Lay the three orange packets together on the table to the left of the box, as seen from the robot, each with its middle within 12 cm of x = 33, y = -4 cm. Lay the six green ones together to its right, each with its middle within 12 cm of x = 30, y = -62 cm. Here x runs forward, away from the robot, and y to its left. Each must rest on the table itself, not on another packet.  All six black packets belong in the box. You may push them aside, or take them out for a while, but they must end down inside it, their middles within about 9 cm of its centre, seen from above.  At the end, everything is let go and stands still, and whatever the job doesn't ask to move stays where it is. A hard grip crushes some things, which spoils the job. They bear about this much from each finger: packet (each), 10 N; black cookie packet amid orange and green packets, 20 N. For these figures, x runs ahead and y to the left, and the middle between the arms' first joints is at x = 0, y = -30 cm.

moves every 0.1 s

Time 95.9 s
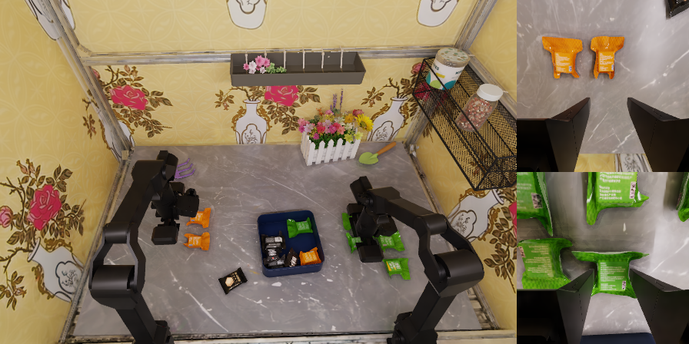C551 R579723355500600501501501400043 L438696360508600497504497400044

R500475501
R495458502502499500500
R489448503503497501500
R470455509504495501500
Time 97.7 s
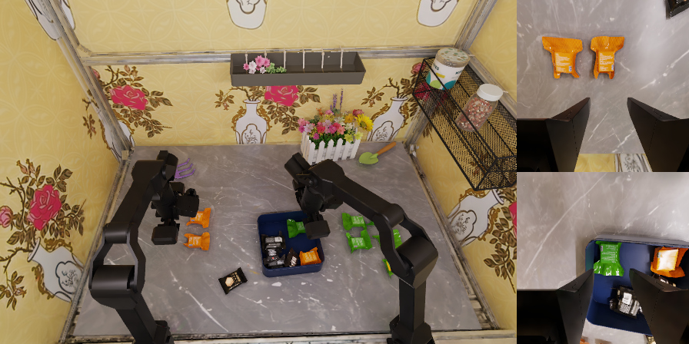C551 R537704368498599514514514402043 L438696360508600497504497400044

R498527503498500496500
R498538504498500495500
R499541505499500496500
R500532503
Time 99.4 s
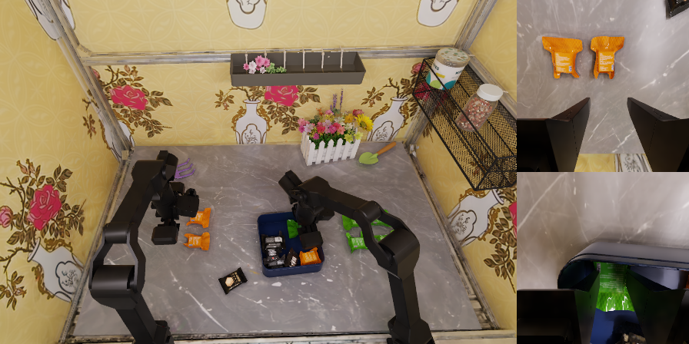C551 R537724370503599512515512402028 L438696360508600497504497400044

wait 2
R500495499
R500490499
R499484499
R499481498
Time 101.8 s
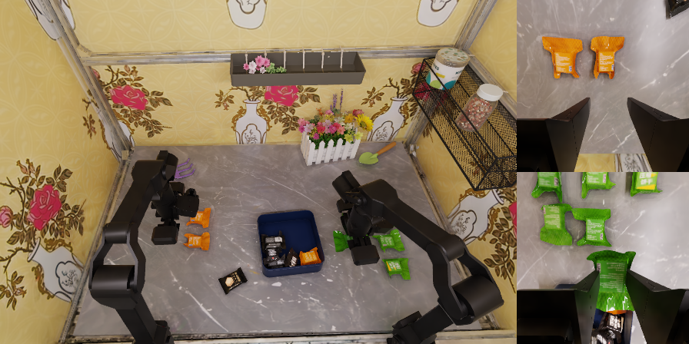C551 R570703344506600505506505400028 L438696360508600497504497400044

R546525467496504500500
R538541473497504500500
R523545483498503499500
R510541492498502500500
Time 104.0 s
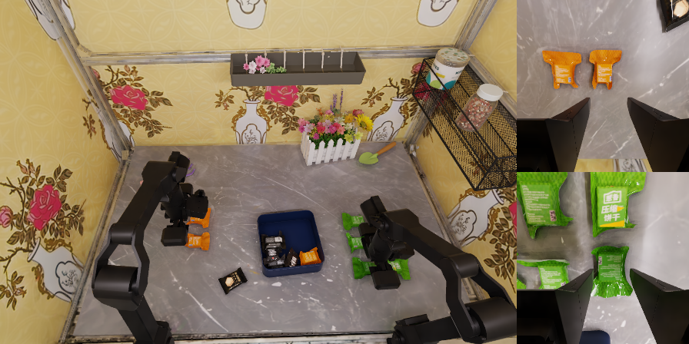C551 R584716335505600500500500400044 L447697359508600497506497400044

R511445507 L564503491499495499500
R525449515 L571503489499496499500
R538460521 L570503489500495499500
R538478522 L570504490499495500500
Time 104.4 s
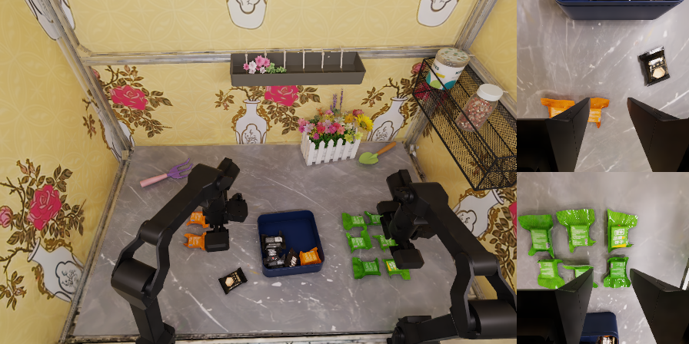C551 R595699341505600500500500400044 L474698355509600497512496401044

R531489518 L570504490499495500500
R516497510 L570504489499496499500
R505498504 L570503489500496499500
L571503490499495499500
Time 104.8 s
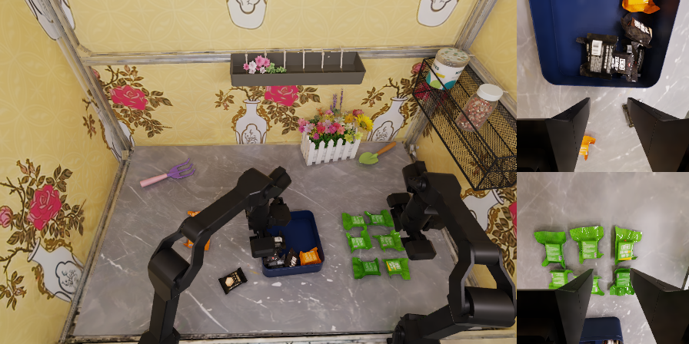C551 R601697345505600500501500400044 L503700352509600497518495402044

L570504490499495499500
L569504490501495497500
L569504489502495495500
L557503492504496492500
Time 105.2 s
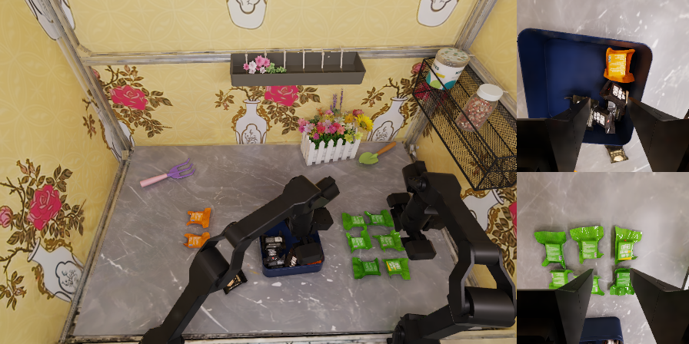C551 R601697345505600500501500400044 L530702348514599500524496403044

L543502494505497490500
L522501499504499493500
L507501499
hold
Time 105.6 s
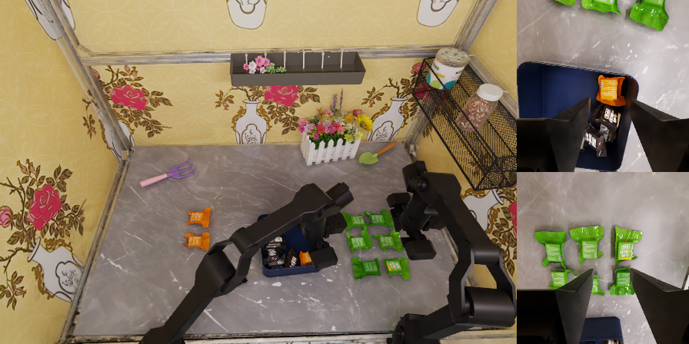C551 R601697345505600500501500400044 L538702347521598504525498403044

hold
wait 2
L500513500498500503500
L500527499497500505500
L499538499495500507500
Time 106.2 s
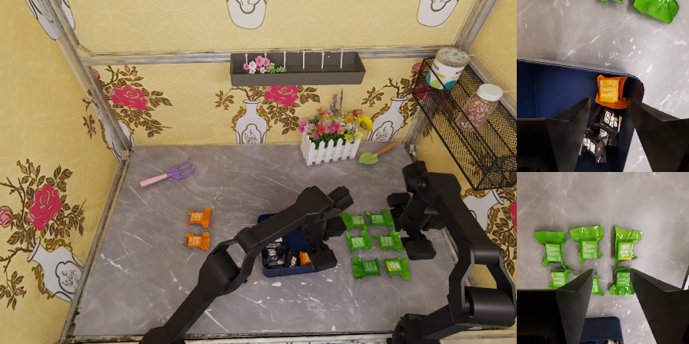C551 R601697345505600500501500400044 L538709346517599501526497403044

L500541498495500507500
L500531498496500505500
L500521499498500504500
L501514500
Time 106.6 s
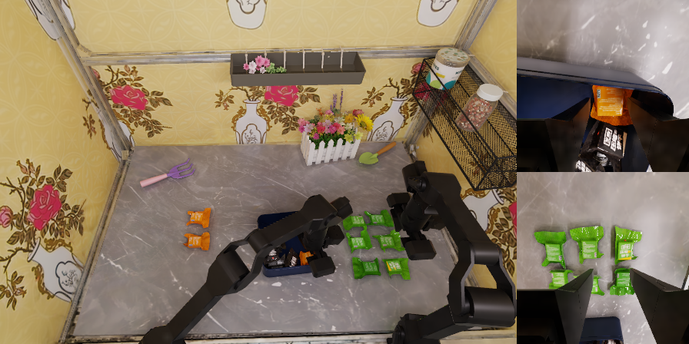C551 R601697345505600500501500400044 L537721346510599496526494404044

L500514499
L499509499
L500503500
hold
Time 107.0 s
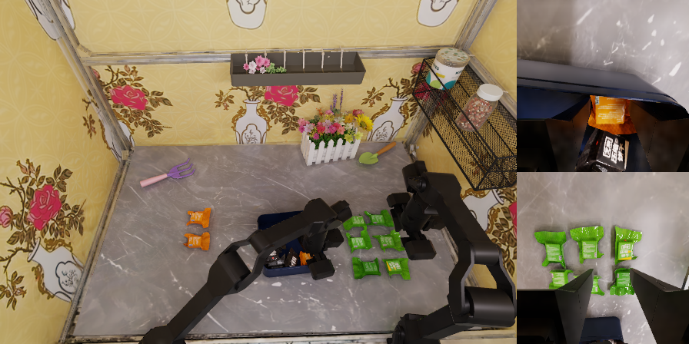C551 R601697345505600500501500400044 L537723345510599496525494403044

hold
hold
hold
L500500500500500500484
L500500500500500500484
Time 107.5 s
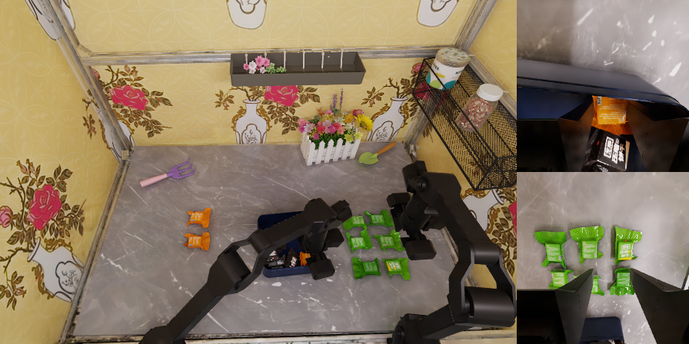C551 R601697345505600500501500400044 L537723346509599496525494403032

L499500500500500500494
hold
hold
hold
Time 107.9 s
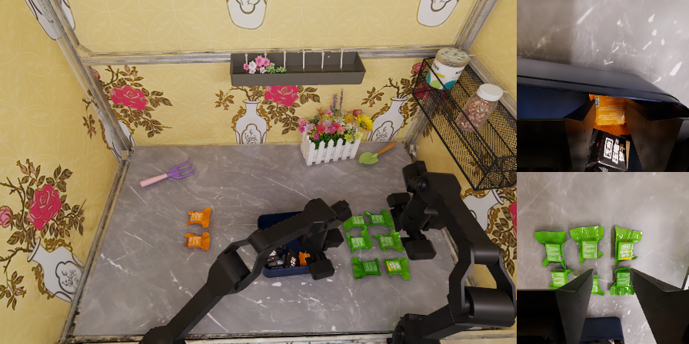C551 R601697345505600500501500400044 L537723345509599496526494403029

L500495500
L500490501
L500483501500499499500
L501481501501500498500
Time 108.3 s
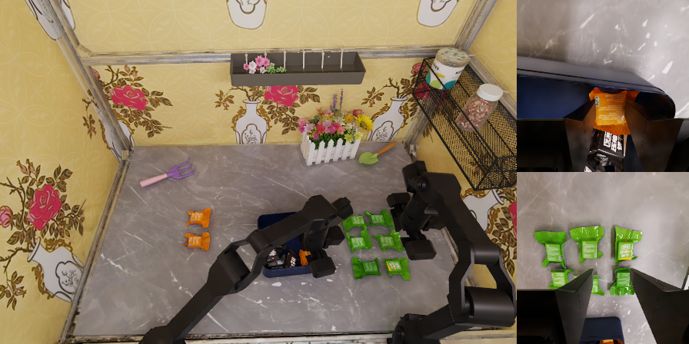C551 R601697345505600500501500400044 L537719346510599497526494404029

L500471501503500495500
L501461502505500492500
L501461501505500492500
L501467501504500493500
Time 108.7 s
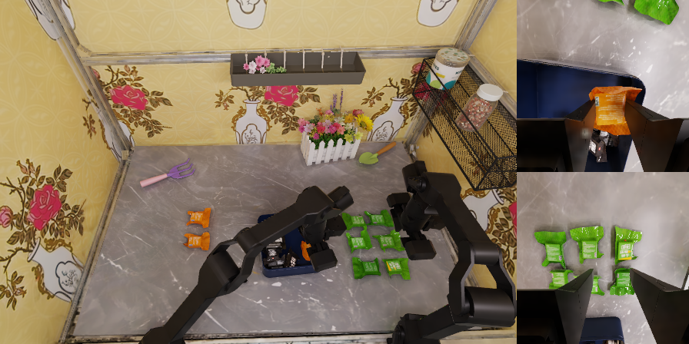C551 R601697345505600500501500400044 L538705347519598503526498403029

L500483501502500496500
L500495500
hold
hold
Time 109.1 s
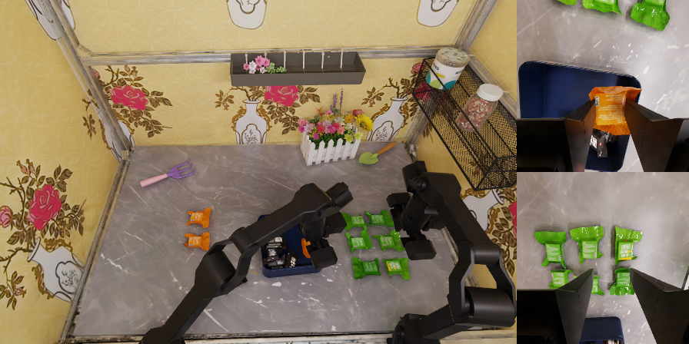C551 R601697345505600500501500400044 L538703347521598504526498403029

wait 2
L484500500500501501500
L468500498500502502500
L448500499500503502500
L437500497499504503500
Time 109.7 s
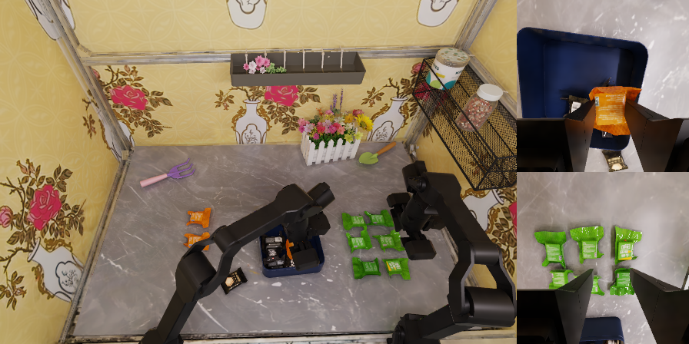C551 R601697345505600500501500400044 L523702346519598503523498403029

L431500497499504503500
L431499497500505503500
L431500498500505503500
L431499497500504503500
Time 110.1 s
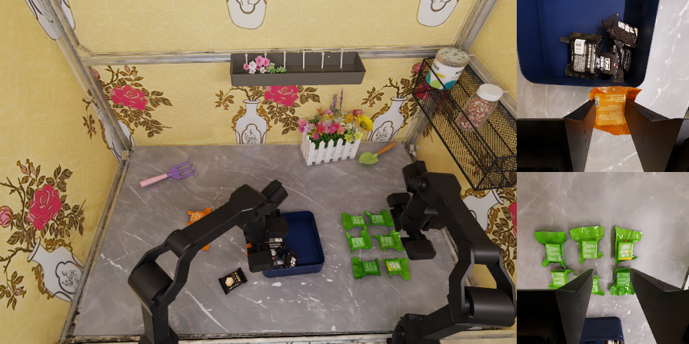C551 R601697345505600500501500400044 L495702344516599500516498401029

L431500496499504503500
L431500497500505503500
L431503497500505503500
L431506497500505503500
